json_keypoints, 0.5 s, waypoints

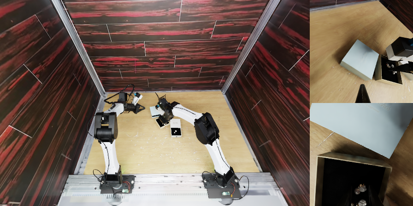R 410 7 30, 22 17 -96, 62 -79 0, 27. L 481 164 101, 30 -81 -51, -73 -54 43, 0. Camera -112 61 892, 63 1 -78, -1 -100 -3
{"right": {"points": [384.0, -13.6, 145.4, 395.7, 25.1, 30.0, 424.5, -11.8, 30.1]}, "left": {"points": [446.0, 260.5, 161.9, 474.2, 158.3, 104.9, 488.7, 169.0, 96.3]}}

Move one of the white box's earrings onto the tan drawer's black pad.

{"right": {"points": [382.3, -15.5, 182.3, 394.3, 23.1, 66.9, 422.9, -13.6, 67.0]}, "left": {"points": [445.8, 260.5, 162.0, 474.2, 158.3, 105.0, 488.7, 169.0, 96.4]}}
